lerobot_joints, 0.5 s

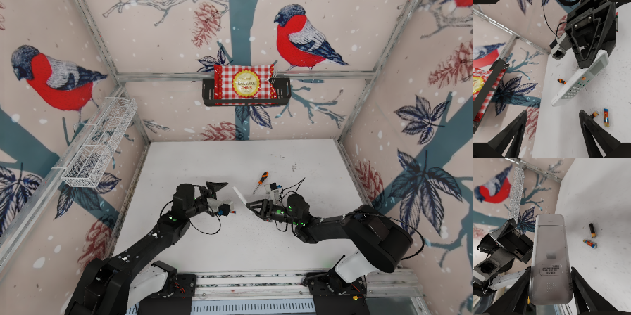R joints 38 91 22 56 -33 67, 244 -2 134, 31 93 -17, 21 -24 -95, 56. L joints -23 64 26 19 31 68, 279 92 186, 54 -79 -28, -56 -10 -82, 75. Camera -117 55 875, 64 -1 -77, -1 -100 0
{"right_j1.pos": 37.7, "right_j2.pos": 90.6, "right_j3.pos": 22.2, "right_j4.pos": 56.5, "right_j5.pos": -33.2, "right_j6.pos": 67.3, "right_grip.pos": 60, "left_j1.pos": -23.0, "left_j2.pos": 63.8, "left_j3.pos": 26.4, "left_j4.pos": 18.6, "left_j5.pos": 31.4, "left_j6.pos": 68.1, "left_grip.pos": 81}

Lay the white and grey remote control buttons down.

{"right_j1.pos": 42.9, "right_j2.pos": 86.4, "right_j3.pos": 22.6, "right_j4.pos": 46.5, "right_j5.pos": -27.5, "right_j6.pos": 54.5, "right_grip.pos": 43, "left_j1.pos": -26.0, "left_j2.pos": 57.5, "left_j3.pos": 32.2, "left_j4.pos": -8.0, "left_j5.pos": 20.5, "left_j6.pos": 47.9, "left_grip.pos": 82}
